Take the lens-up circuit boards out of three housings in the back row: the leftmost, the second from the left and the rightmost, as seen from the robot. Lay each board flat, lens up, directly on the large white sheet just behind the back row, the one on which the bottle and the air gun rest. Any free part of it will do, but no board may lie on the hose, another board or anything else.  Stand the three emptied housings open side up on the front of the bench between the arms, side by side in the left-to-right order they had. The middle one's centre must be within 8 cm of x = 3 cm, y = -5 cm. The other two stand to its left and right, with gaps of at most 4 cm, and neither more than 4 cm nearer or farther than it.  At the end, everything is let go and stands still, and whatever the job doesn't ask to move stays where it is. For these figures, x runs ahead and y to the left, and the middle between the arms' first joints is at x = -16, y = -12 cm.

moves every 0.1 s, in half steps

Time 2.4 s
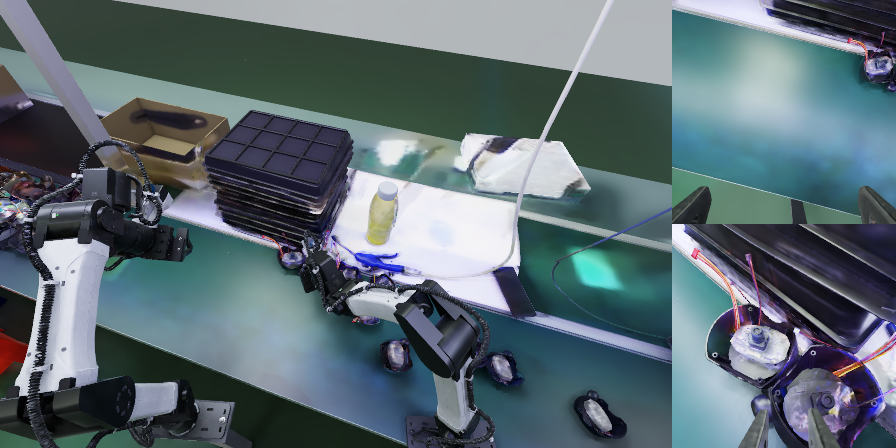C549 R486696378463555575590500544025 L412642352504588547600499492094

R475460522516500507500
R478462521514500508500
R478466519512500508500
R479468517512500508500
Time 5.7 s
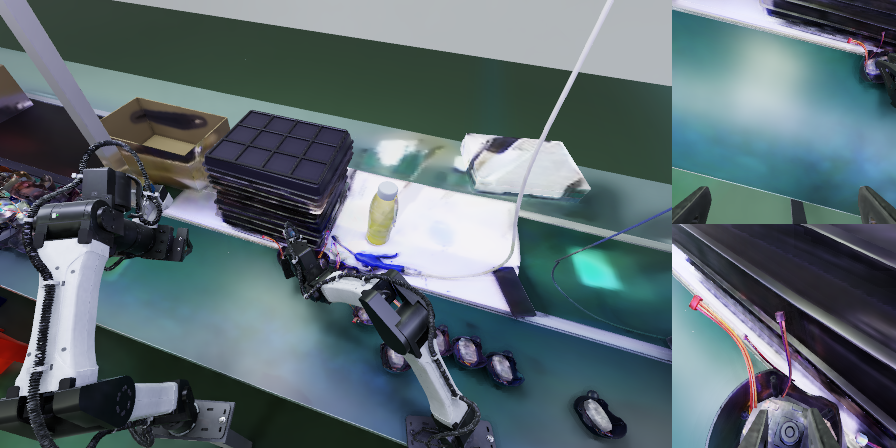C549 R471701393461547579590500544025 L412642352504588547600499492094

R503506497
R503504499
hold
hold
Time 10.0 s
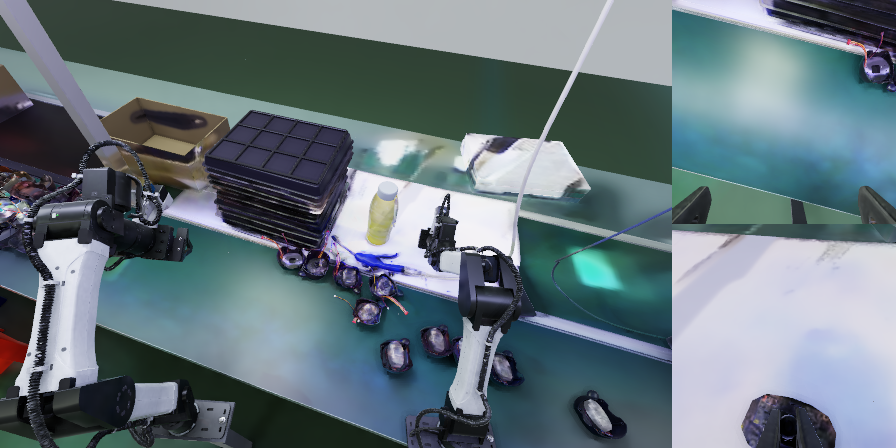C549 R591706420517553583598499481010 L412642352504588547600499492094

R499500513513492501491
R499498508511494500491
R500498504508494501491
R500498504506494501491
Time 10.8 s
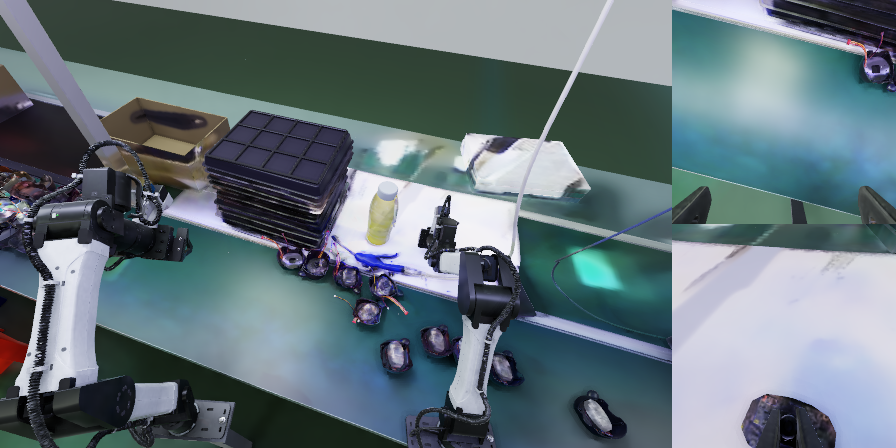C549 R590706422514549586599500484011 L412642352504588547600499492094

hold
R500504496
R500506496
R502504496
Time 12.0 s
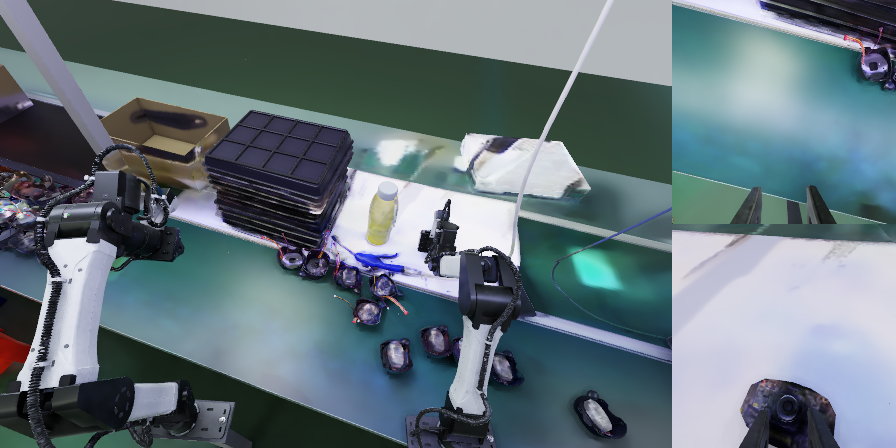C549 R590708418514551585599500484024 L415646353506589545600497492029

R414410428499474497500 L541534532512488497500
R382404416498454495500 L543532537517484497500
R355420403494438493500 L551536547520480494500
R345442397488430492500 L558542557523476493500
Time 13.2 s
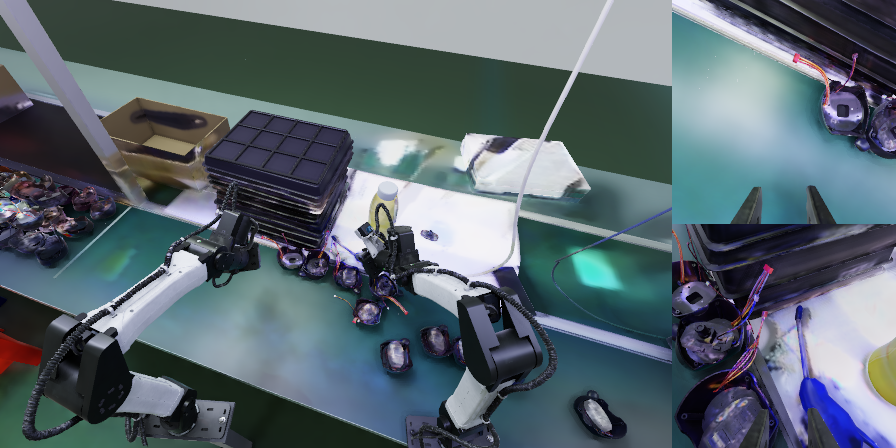C549 R521689383445559559570494571024 L447680371505583555599487511029

R347500440482436492500 L545532560522476490500
R368512438478442490500 L540528553519478491500
R402510445480456491500 L533524544516482494500
R425502453484464493500 L527520537515484496500
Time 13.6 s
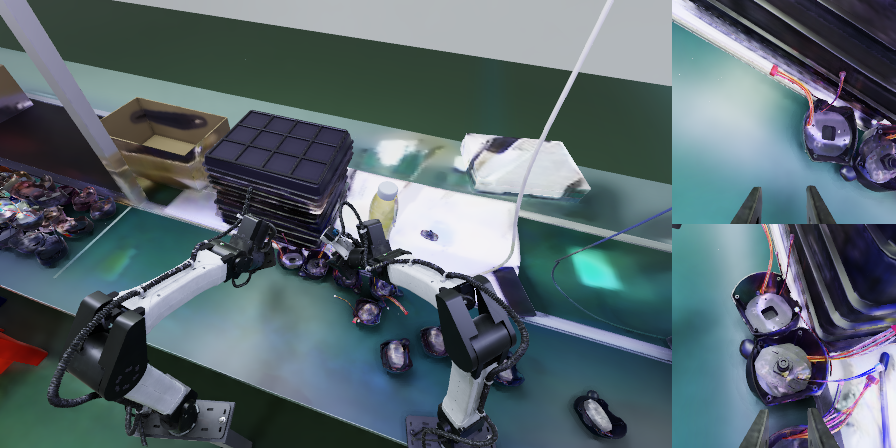C549 R501690378434564540548496587024 L454685377504580560597483517029

R456500462486476496500 L514510526512488497500
R476498470488486497500 L505502518510490498500
R487498475490490498500 L499500513509492500500
R489496480490492498500 L498500510506494501500
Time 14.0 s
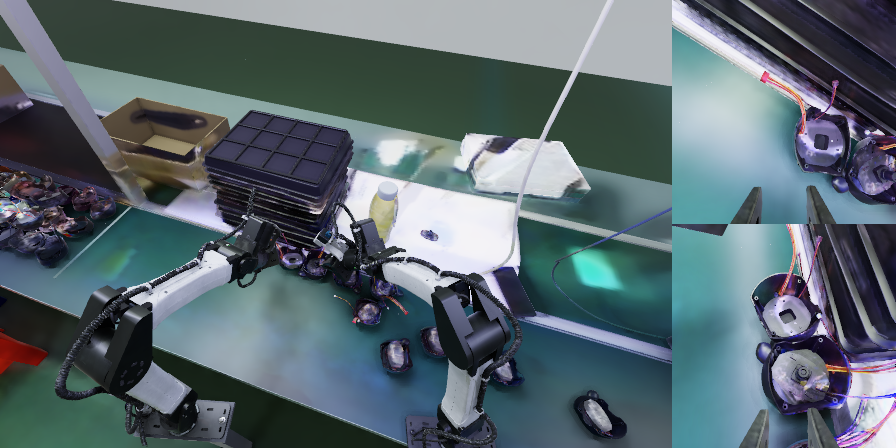C549 R498691376433565535543497590024 L455686379503578562596480519029

R489494482492494499500 L499502508505494502500
R489494482492494499500 L497502507505494502500
R490494484492496499500 L498504505
R493498486494496499500 L498506504
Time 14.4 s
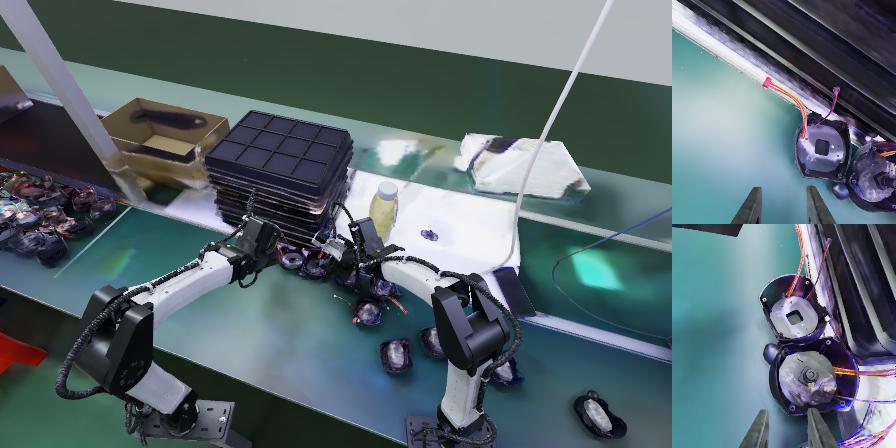C549 R496690375432566532541498591024 L455686380502577564596481521029

R498500490
R502502496
hold
hold
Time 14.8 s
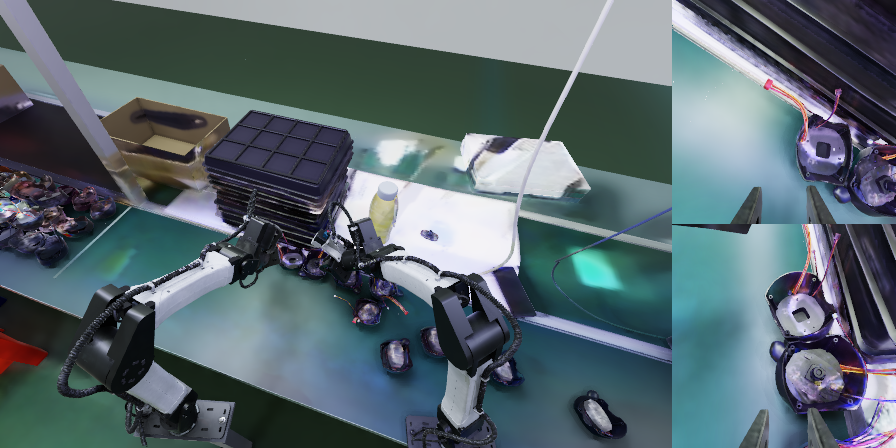C549 R496690374432567530541500591024 L455686380501576565596481521029

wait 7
R496502509 L505506504
R493506516 L508512510
R486514526504500502500 L512522521503500497500
R483522532 L516526532507498494500
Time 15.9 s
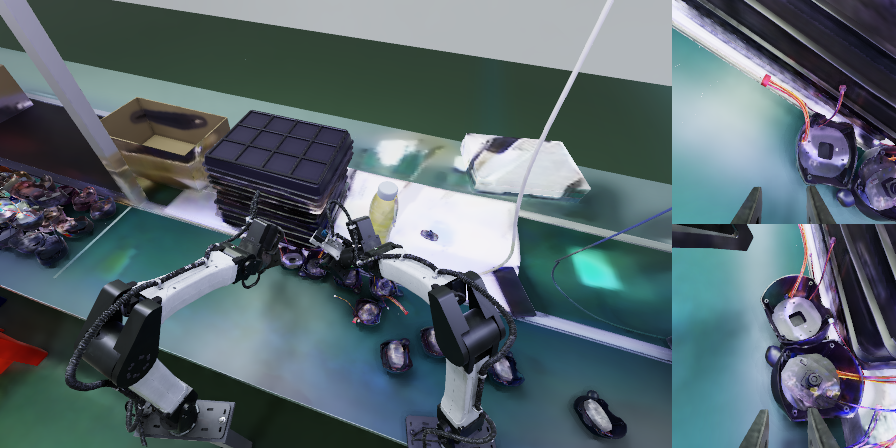C549 R495691376432567530541500591024 L456690381500577564596482521029

R481528537505500502500 L521532540512498492500
R477526542507500503500 L523538546514496493500
R477526542509500504500 L522540543509498495500
R479526541507500503500 L520538542505498498500
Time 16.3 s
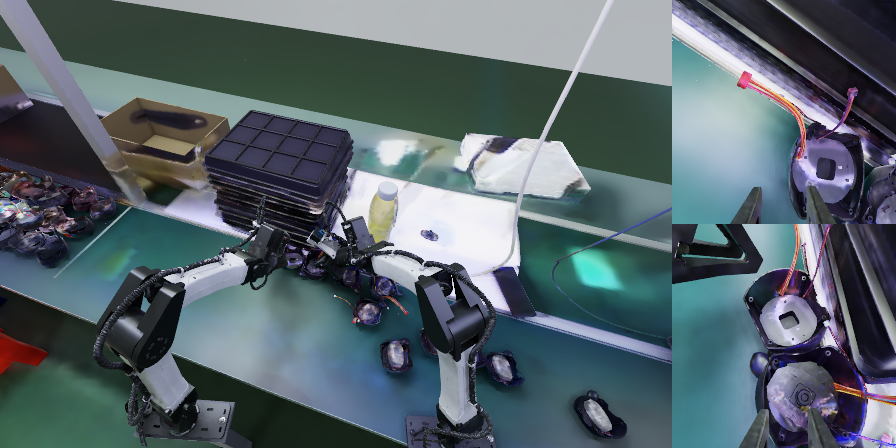C549 R493697381432567530541501591024 L458699386501576565596480522029

R483526532505500502500 L514530533503498499500
R487524523504500502500 L510520526503498499500
R491520516502500501500 L509504524
R492516512 L509496524505498498500
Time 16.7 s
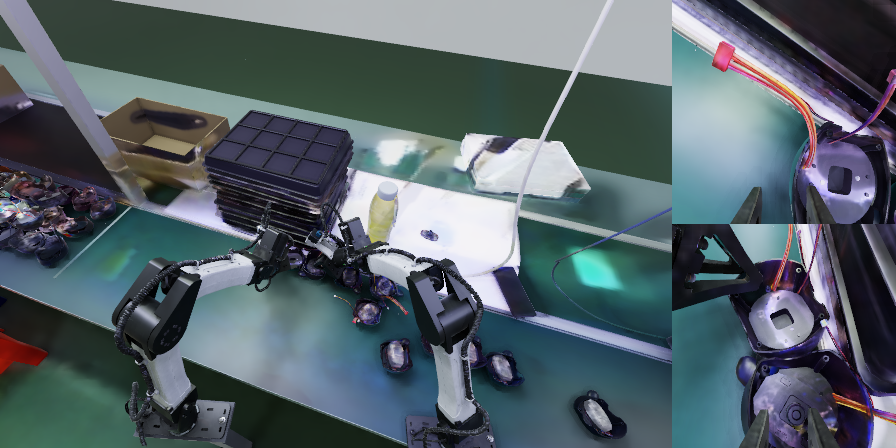C549 R492702383433568529541502591024 L459705387500578563596482522029

R493508510 L506492520
R496504509 L505488518
R496500509 L505482518
R494500508 L505480518505498498500
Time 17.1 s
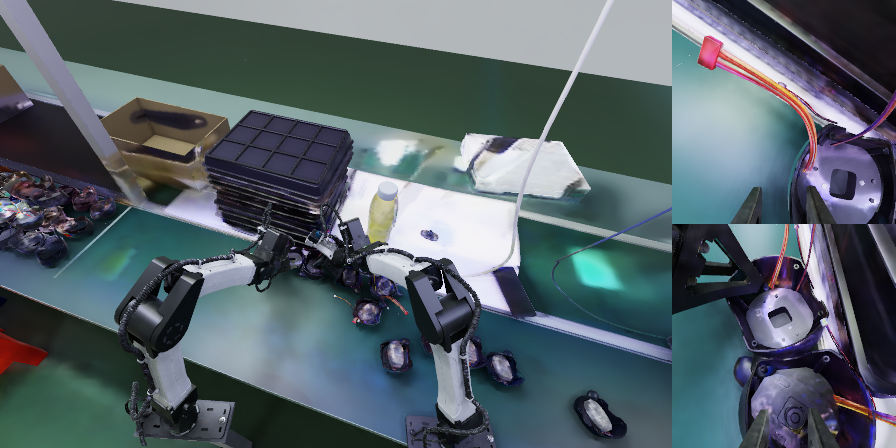C549 R491702383433568529541502591024 L459706387500578563596482523029

R496500509 L505482518505498498500
R496500509 L505482518505498498500
R497500507 L504484515
R498500505 L502488510
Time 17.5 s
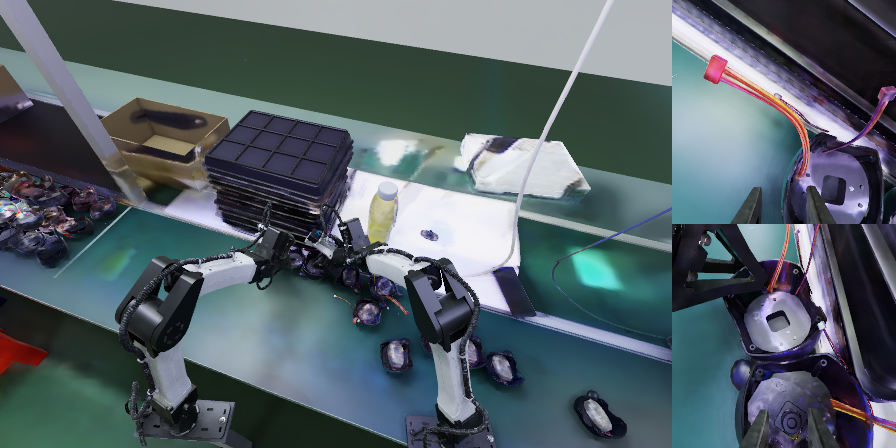C549 R491702384432567530541501591024 L460704389500577564596481523029

L500494504
hold
hold
hold
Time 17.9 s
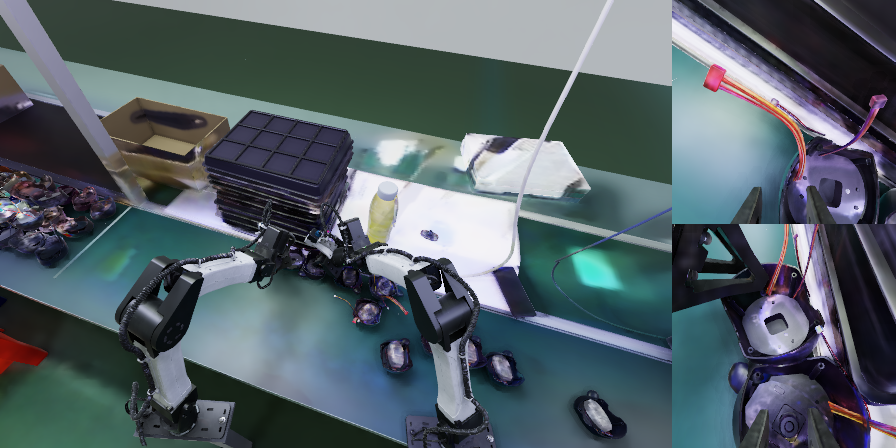C549 R491702384432567530541500591024 L460704390500576565595481523029

hold
R501502498498500499476 L500502500500500500472
R501502498498500499476 L500502500500500500472
R501502498498500499490 L500502500500500500490
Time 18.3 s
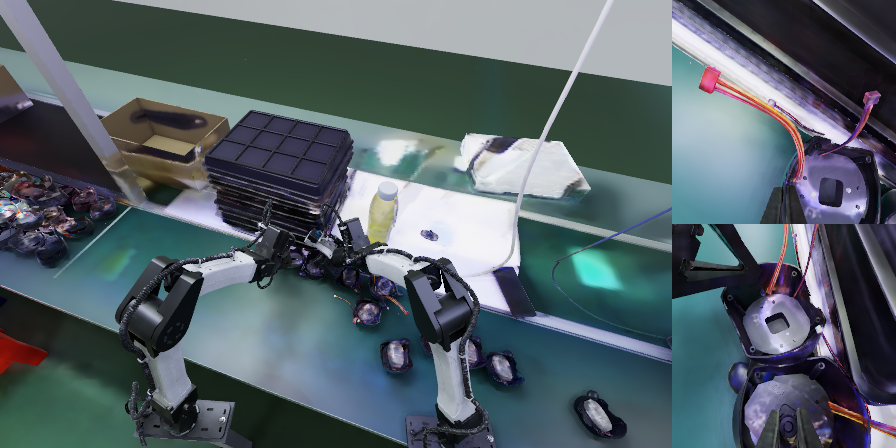C549 R491702384432567530541500591011 L460704390500576565595481523004

R501502498498500499490
R501502498498500499490
hold
R501492498 L498496495
R500484500 L496490489
R496466489498506499490 L492480483
R496452476498510499490 L490472478500502500498
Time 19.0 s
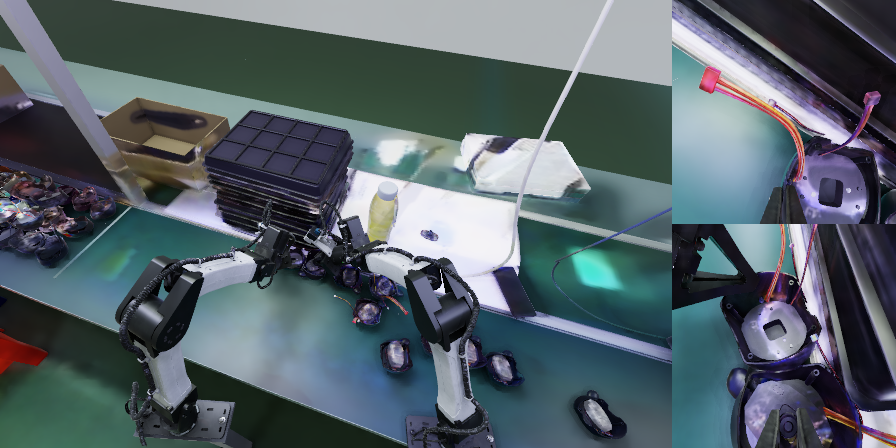C549 R490701385432566531541500591011 L460704390500576565595481523004

R513434462496516498490 L486458467500504500498
R531408455498522499490 L483444459500506500498
R583406463501530498490 L478436446500508500498
R623422475499534497490 L477440435497512501498
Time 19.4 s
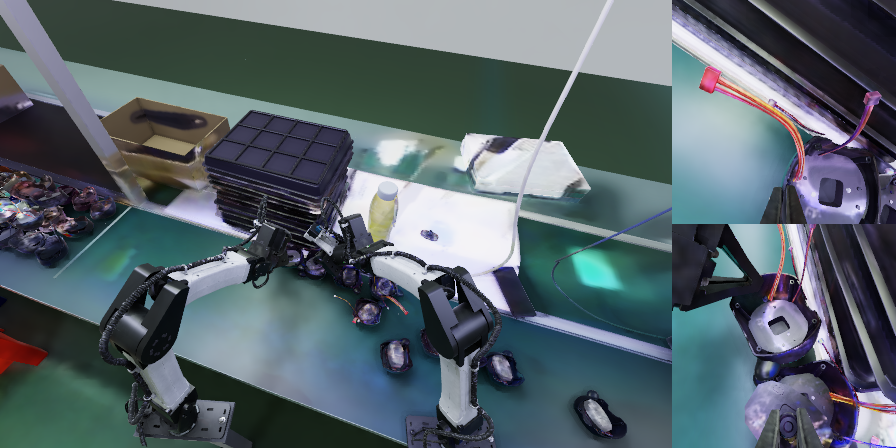C549 R493689380433565535546499589011 L458696387501575566595479522004

R655456487495538496490 L468452415495514502498
R682480501494542495490 L463464402494518504498
R684494506494542495490 L458474389494520504498
R674494504495540496490 L455480385494522504498
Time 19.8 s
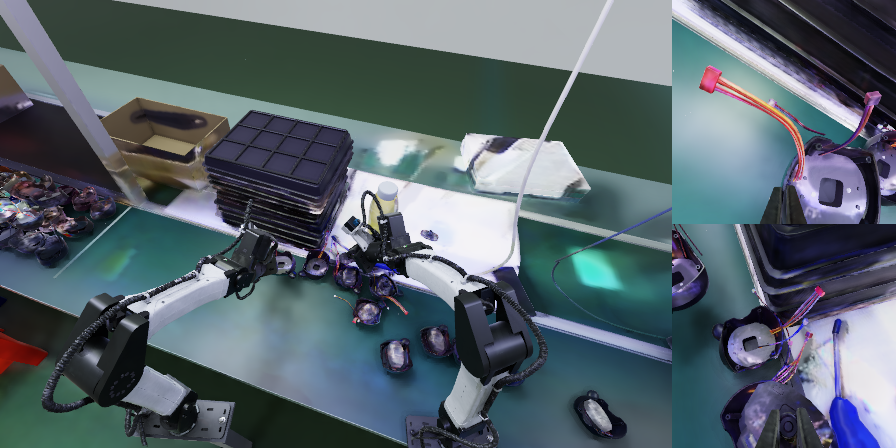C549 R519686382442566547563500578011 L453689374503574567596480518003

R665492509497536497490 L455486381494522504498
R662492510499532497490 L453492380494524504498
R658496515498530499490 L452502377492522503498
R654502513498528499490 L451512377492522503498
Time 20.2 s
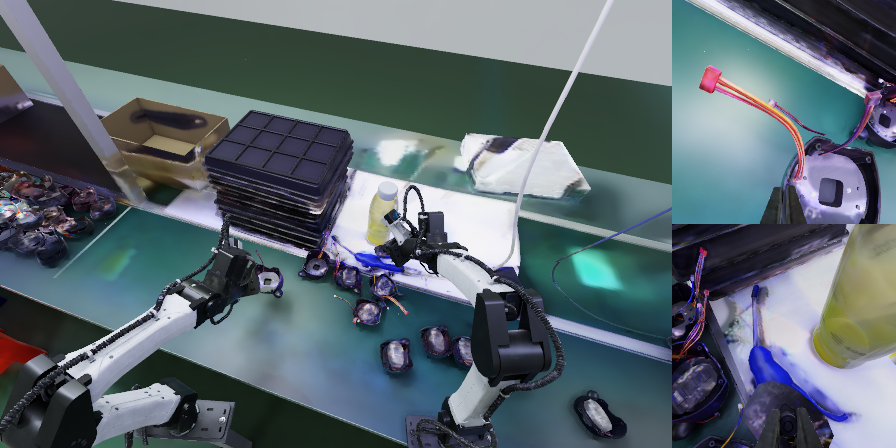C549 R546685389453566558578499563011 L446685358508574567597479511003

R647508514497528501490 L452524379491522505498
R644512517496526500490 L453532380491522505498
R643522523496526500490 L459542387491522505498
R644528532496526500490 L465550394489522504498
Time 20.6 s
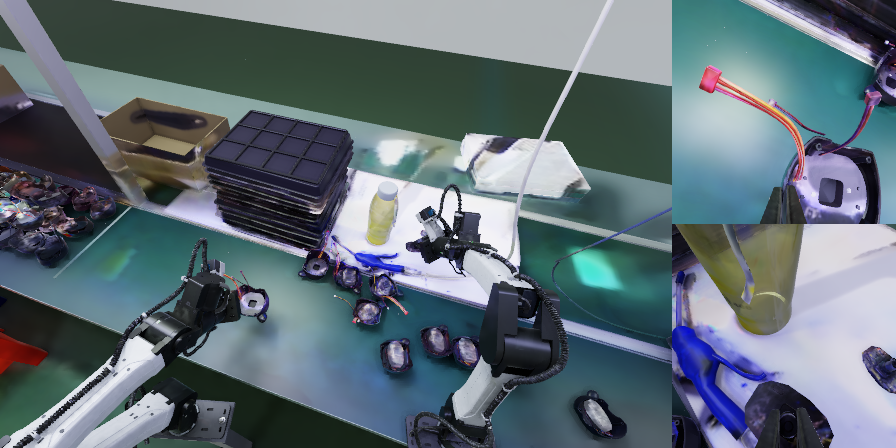C549 R571687394464567565587500549011 L438686342512573568598479504004

R635534531497526501490 L473568413489520504498
R626538531500526500490 L483582431489518506498
R600546526502518501490 L493584448489516504498
R580552527505510498490 L499576464492512503498
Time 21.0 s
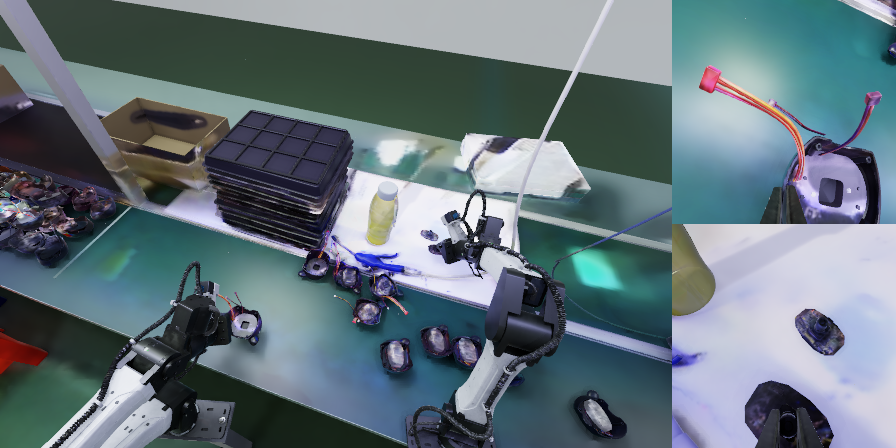C549 R591697398472569566593502536011 L435696333513576564598482501004

R549550522508504497490 L503560479496510500498
R526546516510500498490 L507548490499510497498
R512530512510498498490 L510534498504510495498
R506524507510498498490 L512524503507510494498
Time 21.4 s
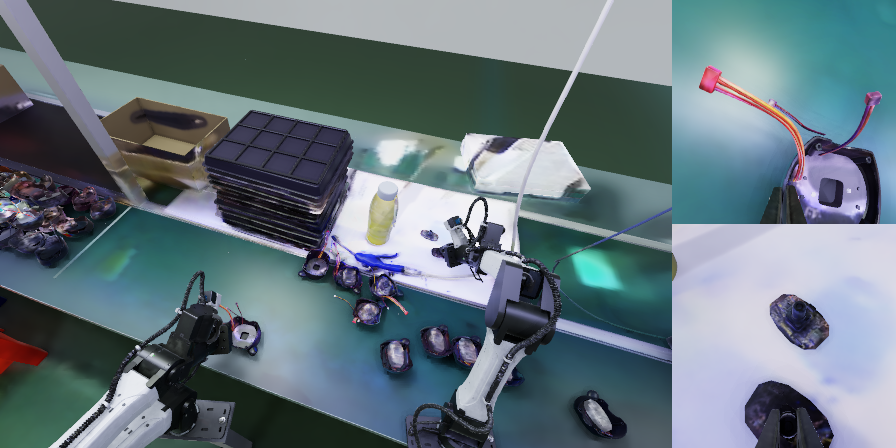C549 R595705401473568568593501536011 L434704331513578561599483501004

R505518498 L513514506507508494498
R503514493 L512508503507508494498
R502512490 L511506500506508496498
R502510490 L511504500506508496498
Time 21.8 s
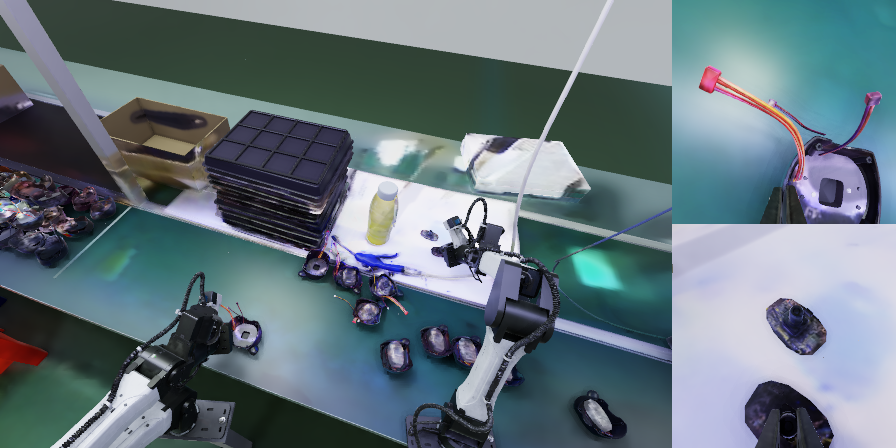C549 R595705402473567569593499536011 L434704331513578562598483501004

R501512487 L509506500503508497498
R503510488 L509506500503506497498
R503504493 L508506497503508497498
R503500497 L506506496501506498498
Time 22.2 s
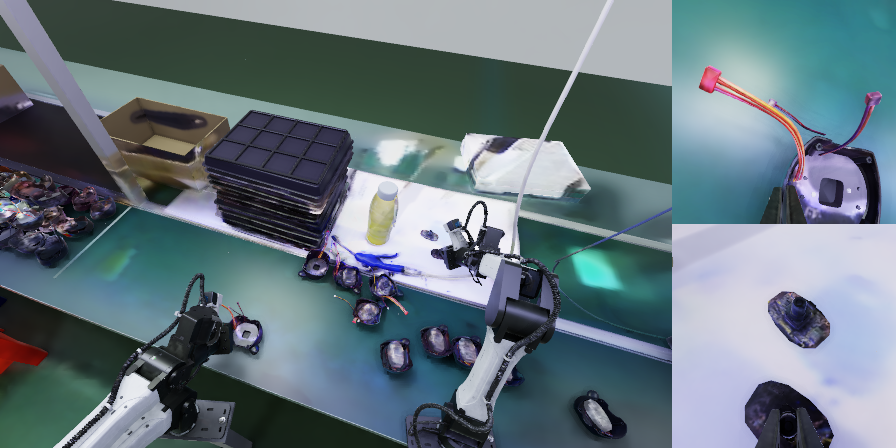C549 R595707400473566570593500536011 L434704332515576564598482499004

L503506497
L503504497
hold
hold
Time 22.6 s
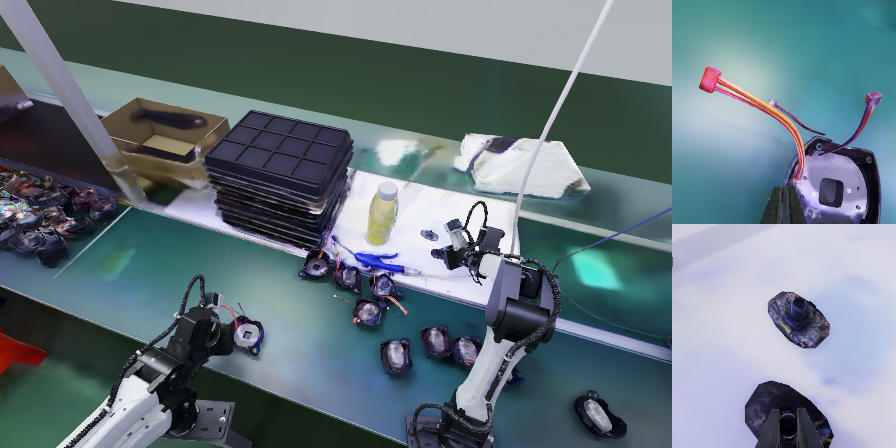C549 R595707400473566570593500536011 L435704331517575564598481497004

hold
hold
hold
hold
hold
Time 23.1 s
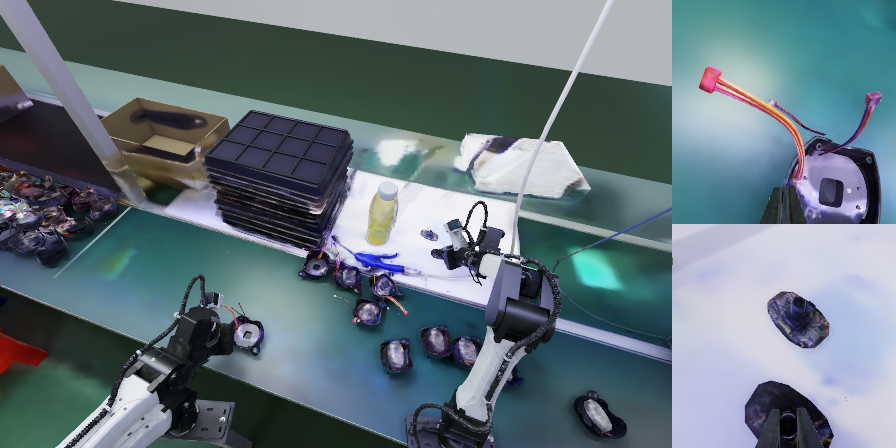C549 R595707400473566570593500536011 L435704332517575564598481497004

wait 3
R502500496498502499523 L499500497500500500540
R502498496498502499523 L499498497500500500540
R501486494498500499519 L498484495500500500540
R501468494 L497468492500500500540
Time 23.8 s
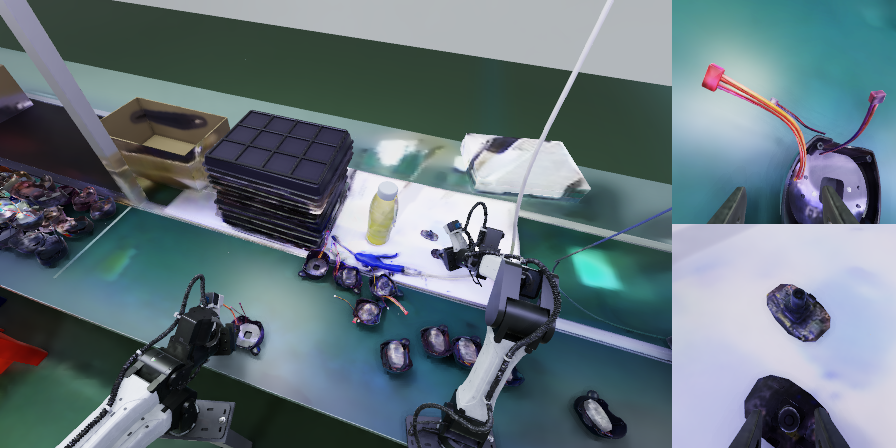C549 R596708399473568568593501536033 L435705331517576563598481497058

R489446480 L509438500502500501540
R476424470503500499500 L522406510504502500526
R445416447503500499500 L556402550512506503510
R420424431498502499500 L576422579515508507500
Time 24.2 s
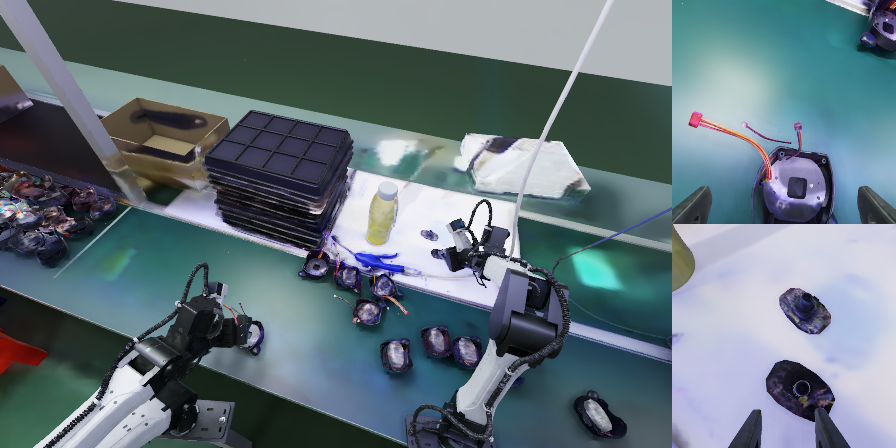C549 R593699393475568569594499535033 L442693334520575562598482490093

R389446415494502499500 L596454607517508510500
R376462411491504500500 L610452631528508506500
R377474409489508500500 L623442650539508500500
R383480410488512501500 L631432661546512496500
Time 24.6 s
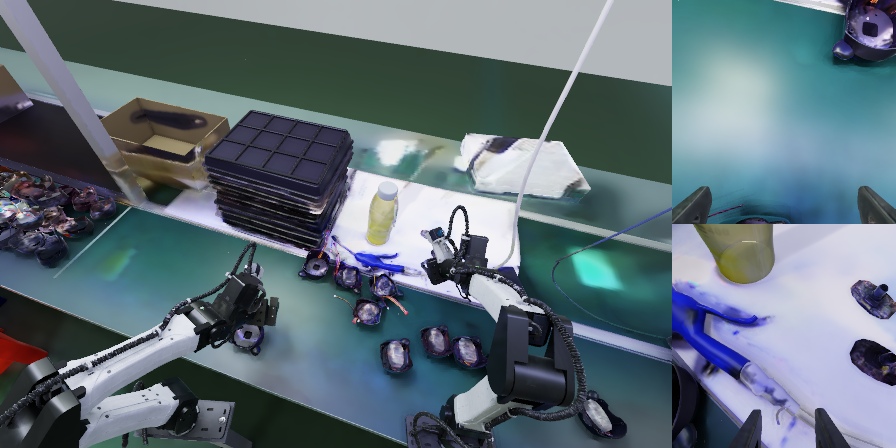C549 R573693377475572565593499538033 L458696349518578560598491482093

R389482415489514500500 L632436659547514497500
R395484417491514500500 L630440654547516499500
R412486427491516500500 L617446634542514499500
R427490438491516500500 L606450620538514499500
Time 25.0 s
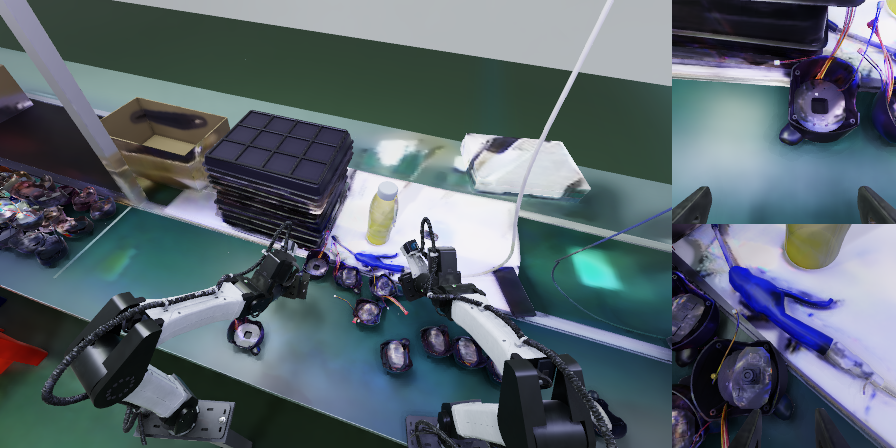C549 R554690363476575562592499538033 L476694369523570568596495472093

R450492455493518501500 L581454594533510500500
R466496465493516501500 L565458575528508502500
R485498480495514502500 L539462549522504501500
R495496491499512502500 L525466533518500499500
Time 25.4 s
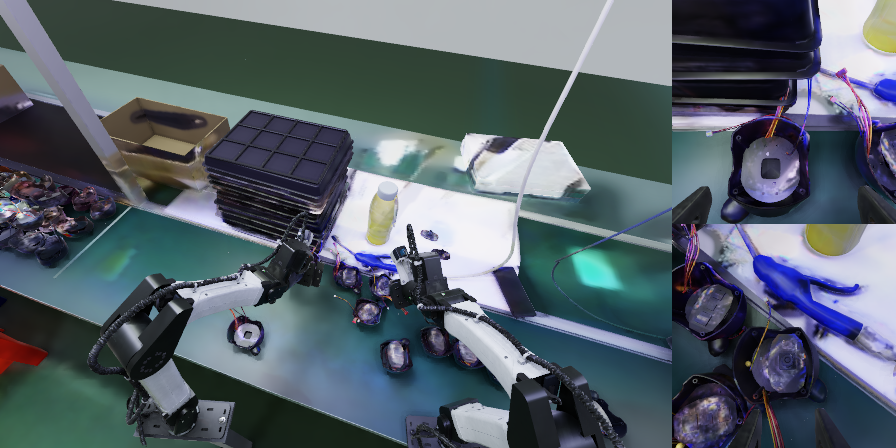C549 R548690358478577560594500534033 L484693378526565571594498467093

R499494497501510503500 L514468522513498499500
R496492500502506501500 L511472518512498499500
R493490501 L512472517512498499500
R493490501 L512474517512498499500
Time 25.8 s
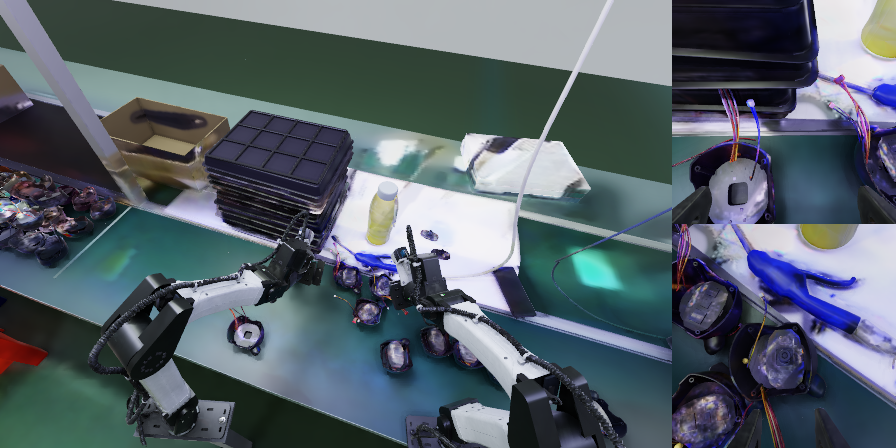C549 R548691357480578560595499532033 L485692379526563573594499467093

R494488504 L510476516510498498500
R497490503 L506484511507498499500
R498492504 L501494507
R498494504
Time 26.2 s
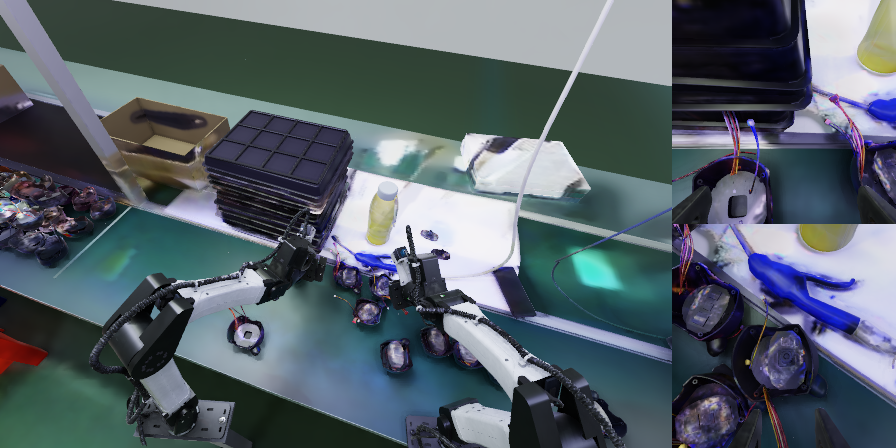C549 R548690357480577560595500531033 L486689381526560576595500468093

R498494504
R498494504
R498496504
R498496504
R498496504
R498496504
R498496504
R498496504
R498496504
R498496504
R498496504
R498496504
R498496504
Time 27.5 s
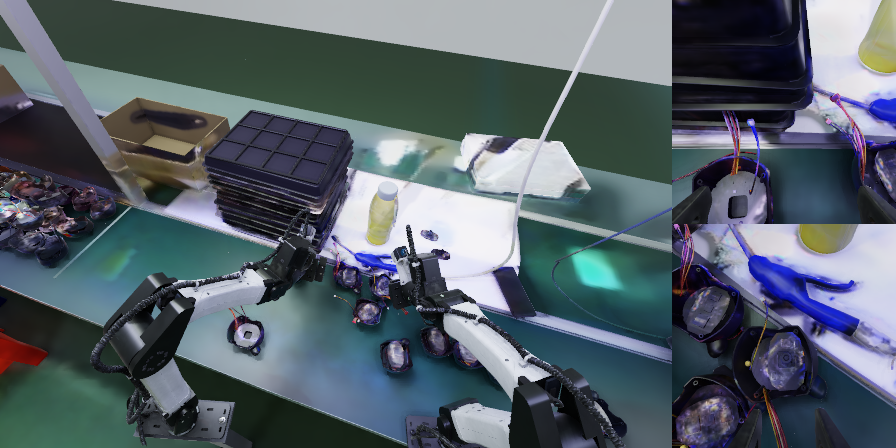C549 R548690357480577561595500531033 L486689381526560576595500468093

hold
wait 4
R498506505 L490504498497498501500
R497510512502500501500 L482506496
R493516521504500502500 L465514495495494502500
